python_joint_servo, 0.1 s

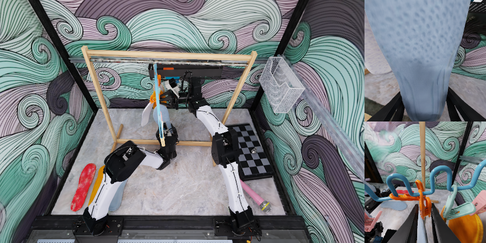R joints 19 138 129 8 -76 -2, 487 51 326, -10 99 0, 99 10 3, 20. L joints -44 132 69 60 -57 -10, 473 35 126, 98 22 -3, 22 -97 14, 67. Camera -129 -61 880, 65 0 -76, 0 -100 0
right.servo_j([0.340, 2.404, 2.260, 0.143, -1.329, -0.031])
right.gripper.move(0.020)
left.servo_j([-0.776, 2.301, 1.207, 1.051, -1.000, -0.173])
left.gripper.move(0.067)

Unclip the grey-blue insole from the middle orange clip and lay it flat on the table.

right.servo_j([0.342, 2.380, 2.210, 0.145, -1.327, -0.030])
right.gripper.move(0.015)
left.servo_j([-0.777, 2.314, 1.201, 1.072, -0.997, -0.173])
left.gripper.move(0.064)
